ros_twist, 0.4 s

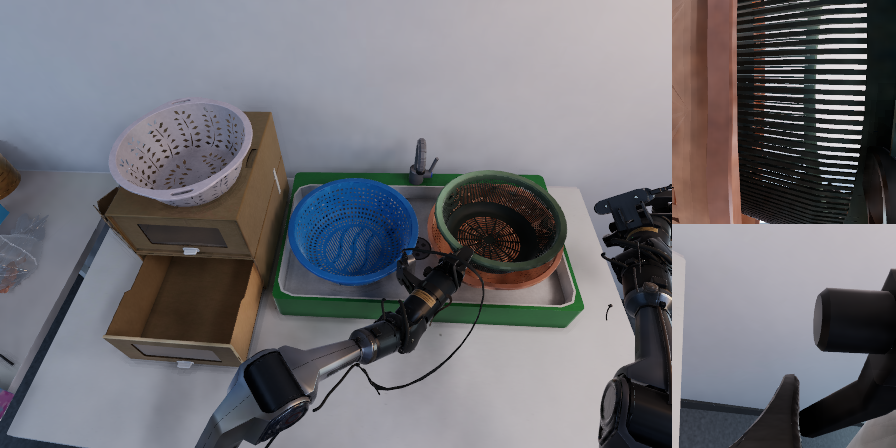R 518 -515 256, 76 -53 -38, -11 -68 72, 67. L 452 -176 194, 78 -62 -1, 0 -1 100, 7. Camera -6 -2 889, 60 11 -79, 9 -99 -6

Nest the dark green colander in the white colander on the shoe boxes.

right_twist: {linear: {x: 0.000, y: 0.000, z: 0.000}, angular: {x: 0.00, y: 0.00, z: 0.00}}
right_gripper: {position: 0.066}
left_twist: {linear: {x: 0.004, y: 0.019, z: 0.098}, angular: {x: 0.01, y: 0.00, z: 0.01}}
left_gripper: {position: 0.000}
